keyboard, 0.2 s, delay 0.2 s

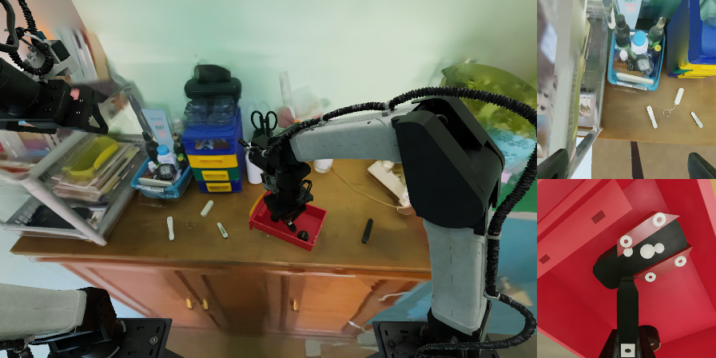R 43 510 341, 2 100 -3, 86 -1 51, 14. L -352 235 357, 1 88 47, 100 0 -2, 94. Camera 555, -1 72 69, 100 1 0

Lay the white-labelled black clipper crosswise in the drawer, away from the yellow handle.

R> d4 f1 e16 x6
